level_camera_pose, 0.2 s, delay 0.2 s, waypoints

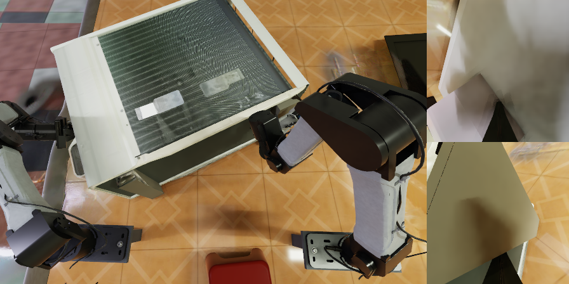R 176 638 324, 18 58 79, 59 58 -56, 0. L -471 699 306, 88 45 18, 15 -61 78, 0. Camera 887, -1 93 36, 100 1 0
R544659331518558579559558444000 L382675327588545518515439578000

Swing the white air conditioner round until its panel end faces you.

L382676327588544518515440578000
